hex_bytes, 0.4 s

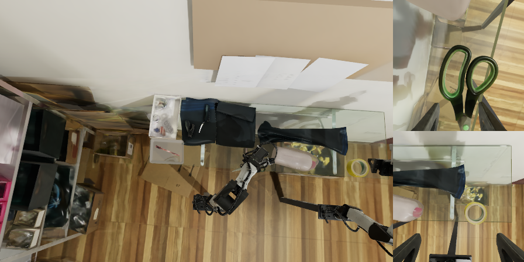R 842 1182 85, 1 88 47, 100 1 -5, 94. L 326 1471 89, 31 95 2, 14 -2 -99, 48. Camera 1499, 0 98 19, 100 0 0

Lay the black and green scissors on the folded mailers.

8008008008008008000007F68078078048038037A8
